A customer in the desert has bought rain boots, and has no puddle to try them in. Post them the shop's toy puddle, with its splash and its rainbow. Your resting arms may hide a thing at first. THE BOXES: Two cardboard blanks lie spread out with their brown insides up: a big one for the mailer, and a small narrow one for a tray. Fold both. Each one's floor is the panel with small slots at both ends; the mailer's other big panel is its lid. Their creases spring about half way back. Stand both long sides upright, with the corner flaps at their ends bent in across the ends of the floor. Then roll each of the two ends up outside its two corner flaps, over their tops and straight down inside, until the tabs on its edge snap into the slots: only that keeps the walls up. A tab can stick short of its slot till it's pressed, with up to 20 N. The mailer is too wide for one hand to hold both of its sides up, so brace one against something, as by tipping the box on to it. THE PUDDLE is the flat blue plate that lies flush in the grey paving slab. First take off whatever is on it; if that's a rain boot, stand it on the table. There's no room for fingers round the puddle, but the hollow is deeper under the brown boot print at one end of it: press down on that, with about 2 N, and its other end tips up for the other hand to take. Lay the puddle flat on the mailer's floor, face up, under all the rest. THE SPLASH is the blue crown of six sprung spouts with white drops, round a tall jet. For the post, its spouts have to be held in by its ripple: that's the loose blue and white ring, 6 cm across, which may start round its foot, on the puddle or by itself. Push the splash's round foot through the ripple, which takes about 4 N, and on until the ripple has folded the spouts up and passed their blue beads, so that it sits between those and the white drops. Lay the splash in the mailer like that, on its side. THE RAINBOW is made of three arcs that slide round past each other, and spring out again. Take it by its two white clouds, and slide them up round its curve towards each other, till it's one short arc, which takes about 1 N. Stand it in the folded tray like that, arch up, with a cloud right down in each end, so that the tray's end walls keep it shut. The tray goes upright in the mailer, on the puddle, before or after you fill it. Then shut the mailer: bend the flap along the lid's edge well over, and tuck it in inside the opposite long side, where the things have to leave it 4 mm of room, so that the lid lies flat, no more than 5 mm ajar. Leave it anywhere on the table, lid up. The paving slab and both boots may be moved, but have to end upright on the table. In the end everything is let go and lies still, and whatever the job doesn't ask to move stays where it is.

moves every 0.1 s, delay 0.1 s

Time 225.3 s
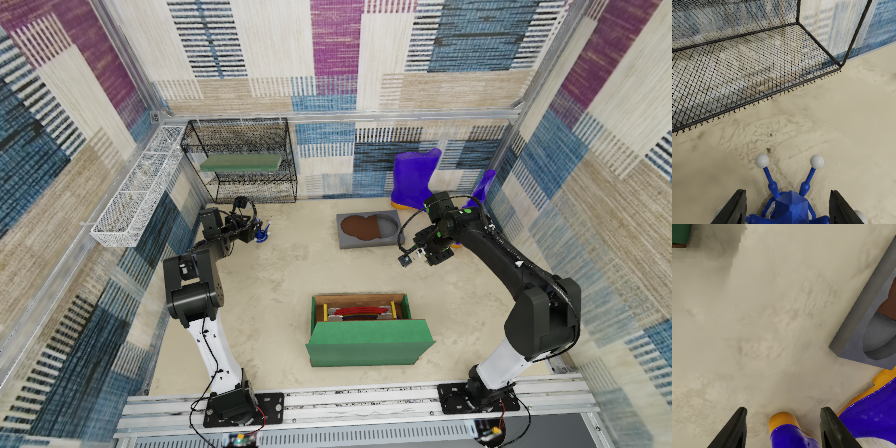C551 R562683366490596528456471585045 L427697414542543580589500454050

hold
hold
hold
hold
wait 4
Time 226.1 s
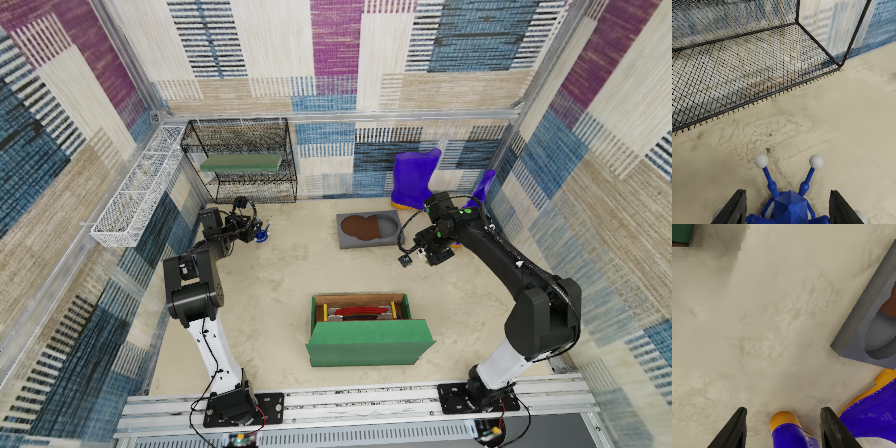C551 R562683366491596527456472585045 L427697414542543580589500454050

hold
L499500500500500500460
L499500500500500500460
L500500500500500500468
